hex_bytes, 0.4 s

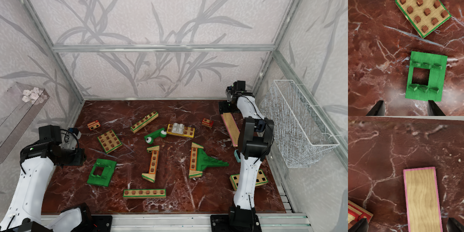R 303 771 690, -3 87 49, 100 0 6, 84. L -413 704 358, -1 91 42, 100 1 0, 47. Camera 876, 0 77 64, 100 1 0

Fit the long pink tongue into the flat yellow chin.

80B8B38857F482F7C51A08008008008008008007FB
